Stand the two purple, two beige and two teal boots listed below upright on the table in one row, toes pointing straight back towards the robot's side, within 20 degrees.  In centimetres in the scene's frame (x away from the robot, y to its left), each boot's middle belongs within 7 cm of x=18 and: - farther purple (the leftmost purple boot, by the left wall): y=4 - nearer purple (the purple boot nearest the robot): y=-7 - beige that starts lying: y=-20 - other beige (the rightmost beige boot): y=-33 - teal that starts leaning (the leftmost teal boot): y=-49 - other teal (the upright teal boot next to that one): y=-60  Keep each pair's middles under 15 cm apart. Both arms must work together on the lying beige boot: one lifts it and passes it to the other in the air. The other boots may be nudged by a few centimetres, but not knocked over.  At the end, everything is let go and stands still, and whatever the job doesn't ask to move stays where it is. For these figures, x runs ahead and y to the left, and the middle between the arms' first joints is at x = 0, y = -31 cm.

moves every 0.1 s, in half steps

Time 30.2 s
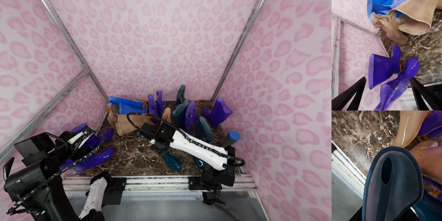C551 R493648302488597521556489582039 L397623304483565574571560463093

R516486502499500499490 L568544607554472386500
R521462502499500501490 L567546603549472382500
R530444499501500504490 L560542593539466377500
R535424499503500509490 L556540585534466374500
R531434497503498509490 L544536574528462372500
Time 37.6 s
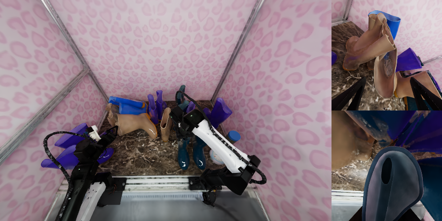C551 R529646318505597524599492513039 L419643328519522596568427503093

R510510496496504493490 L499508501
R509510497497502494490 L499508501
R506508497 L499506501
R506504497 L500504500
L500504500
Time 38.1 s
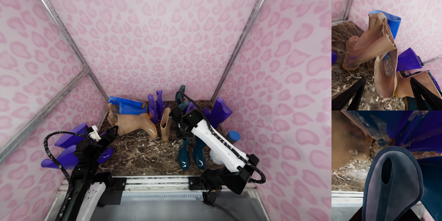C551 R529647318507597523599490512039 L419643328519522596568427503093

L500506500
L499504501
R501500499499500499540 L499504501
R501500499499500499540 L499504501
R501500499499500499540 L500504500
R500500497499500499518 L501504501
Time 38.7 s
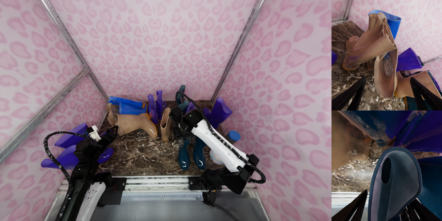C551 R530647319508597523599489512083 L419643328519522596568427503093

R497480494500500503513 L501504501
R494462491503498506506 L499504501
R487420487515496513500 L499504501
R485390481525494520500 L499504501
R459384498528506529484 L499504501
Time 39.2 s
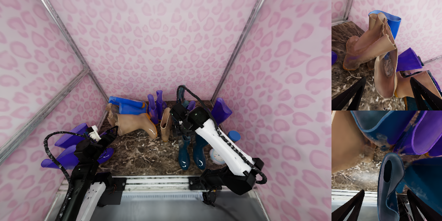C551 R528634318501595532599495512089 L419643328519522596568427503093

R440392519527520536484 L499504501
R412440556510534535491 L499504501
R387488582494542531500 L499504501
R382524591484542530500 L499504501
R385534579483538531500 L499504501
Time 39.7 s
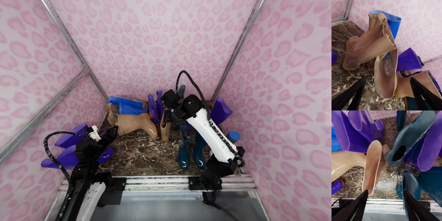C551 R511624332492591540599513491077 L419643328519522596568427503093

R410524551487530530500 L500504500
R430510535491524528500 L500504500
R455504514494514520500 L501504501
R467504504494506514500 L499504501
R476506498494500508500 L499504501
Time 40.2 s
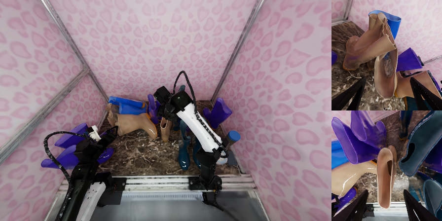C551 R503625339488591540595523478077 L419643328519522596568427503093

R479508498496498507500 L499504501
R479510498496496504500 L501504501
R480512497496496504500 L501504501
R480512497496496504500 L499504501
R480512497496496504500 L499504501
R480510497496496504500 L499504501
R480510497496496504500 L499504501
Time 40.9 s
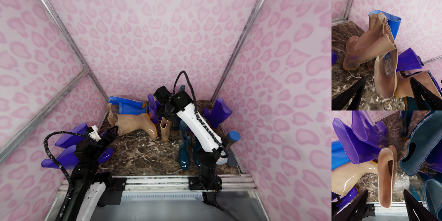C551 R503625339487591539594524477077 L419643328519522596568427503093

R482510498496496504500 L499504501
R483510500 L500504500
R483510500 L501504501
R484510498 L500504500
R486510500 L499504501
R486510500 L499504501
R486508500 L499504501
R486508500 L500504500
R486510500 L500504500
R486508500 L501504501
R486510500 L499504501
R486510500 L499504501
R486508500 L499504501
R486508500 L501504501
R486508500 L500504500
R480524503490498501509 L499504501
